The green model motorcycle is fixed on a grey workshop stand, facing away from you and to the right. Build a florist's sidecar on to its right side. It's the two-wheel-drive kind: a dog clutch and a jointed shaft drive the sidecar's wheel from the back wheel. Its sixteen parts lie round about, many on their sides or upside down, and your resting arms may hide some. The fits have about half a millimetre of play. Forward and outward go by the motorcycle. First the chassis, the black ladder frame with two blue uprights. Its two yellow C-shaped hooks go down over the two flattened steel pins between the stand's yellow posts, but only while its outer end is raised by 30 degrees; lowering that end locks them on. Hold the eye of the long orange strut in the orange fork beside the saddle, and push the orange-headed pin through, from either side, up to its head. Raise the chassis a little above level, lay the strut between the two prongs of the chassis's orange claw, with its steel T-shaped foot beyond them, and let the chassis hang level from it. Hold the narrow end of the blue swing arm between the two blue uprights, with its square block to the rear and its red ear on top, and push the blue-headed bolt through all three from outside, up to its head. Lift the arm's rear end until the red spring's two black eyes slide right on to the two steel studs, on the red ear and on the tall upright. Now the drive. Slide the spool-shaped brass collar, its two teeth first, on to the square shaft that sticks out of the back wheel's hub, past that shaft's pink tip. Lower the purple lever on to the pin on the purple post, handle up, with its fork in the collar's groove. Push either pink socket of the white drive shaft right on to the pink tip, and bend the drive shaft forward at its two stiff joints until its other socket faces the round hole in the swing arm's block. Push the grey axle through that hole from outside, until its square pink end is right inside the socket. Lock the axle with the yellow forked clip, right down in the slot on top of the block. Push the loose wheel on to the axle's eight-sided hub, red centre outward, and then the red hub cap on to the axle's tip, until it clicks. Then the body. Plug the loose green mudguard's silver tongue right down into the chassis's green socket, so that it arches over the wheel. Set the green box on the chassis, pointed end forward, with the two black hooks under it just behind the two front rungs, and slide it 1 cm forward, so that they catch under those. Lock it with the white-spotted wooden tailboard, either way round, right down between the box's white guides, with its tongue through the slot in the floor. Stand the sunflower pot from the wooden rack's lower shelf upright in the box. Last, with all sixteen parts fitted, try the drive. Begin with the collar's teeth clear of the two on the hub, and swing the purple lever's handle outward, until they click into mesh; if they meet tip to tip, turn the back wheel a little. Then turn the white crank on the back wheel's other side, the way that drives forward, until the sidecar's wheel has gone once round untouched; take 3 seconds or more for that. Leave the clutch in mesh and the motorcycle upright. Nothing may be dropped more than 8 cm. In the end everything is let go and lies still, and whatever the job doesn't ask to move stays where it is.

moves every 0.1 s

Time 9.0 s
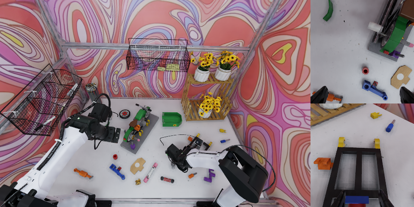C546 R565697340561551561573495432042 L444662342504593536599500489094

R495495504504500504500
R496495504504500504500
R497496503503500503500
R498498502
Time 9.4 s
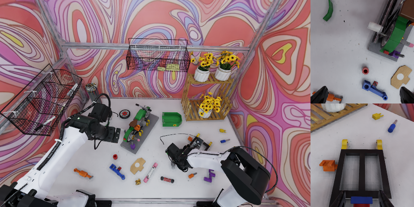C546 R564695341559550563573500432042 L444662342504593536599500489094

hold
hold
hold
R500501500500500500460
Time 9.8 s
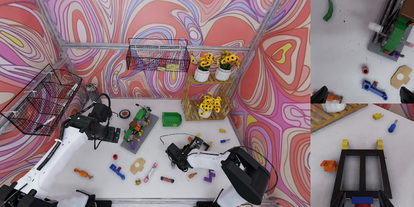C546 R564695342559550563573500432031 L444662342504593536599500489094

R500500500500500500460
R500501500500500500480
R500501500499500500483
R500501500500500500483
R500501500500500500483
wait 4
R502491498499500499490
R503481497497500498490
